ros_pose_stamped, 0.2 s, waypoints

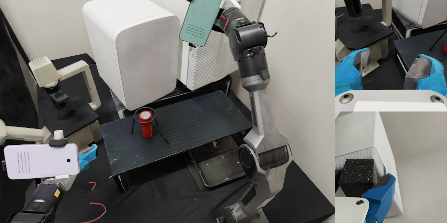R 483 -372 606, 96 -27 3, -9 -24 97, 82. L 342 145 269, 86 -31 -40, -34 -94 0, 70. Camera -121 37 839, 63 -27 -73, -39 -92 0
right_pose: {position: {x: 0.4833, y: -0.3716, z: 0.6063}, orientation: {x: 0.604, y: 0.347, z: 0.503, w: 0.510}}
right_gripper: {position: 0.0817}
left_pose: {position: {x: 0.3420, y: 0.1451, z: 0.2693}, orientation: {x: 0.825, y: -0.143, z: 0.539, w: 0.094}}
left_gripper: {position: 0.0697}

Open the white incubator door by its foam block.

right_pose: {position: {x: 0.4830, y: -0.3712, z: 0.6081}, orientation: {x: 0.601, y: 0.349, z: 0.504, w: 0.513}}
right_gripper: {position: 0.0713}
left_pose: {position: {x: 0.3421, y: 0.1451, z: 0.2694}, orientation: {x: 0.825, y: -0.142, z: 0.539, w: 0.095}}
left_gripper: {position: 0.0699}
